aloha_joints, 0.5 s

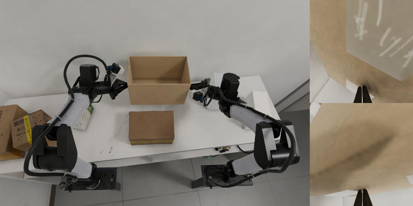R joints 6 90 45 23 -54 -73, 382 -133 201, 46 86 -22, 59 -11 80, 0. L joints -3 91 62 -14 55 26, 386 149 208, 37 -84 -40, -86 -47 18, 0. Camera -83 45 920, 46 -3 -89, -3 -100 2
[-0.061, 1.596, 1.083, -0.249, 0.955, 0.450, 0.00, 0.102, 1.575, 0.794, 0.395, -0.935, -1.269, 0.00]

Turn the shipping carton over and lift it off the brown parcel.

[-0.116, 1.774, 0.938, 0.096, 1.066, 0.571, 0.00, 0.202, 1.700, 0.605, 0.752, -0.764, -1.398, 0.00]
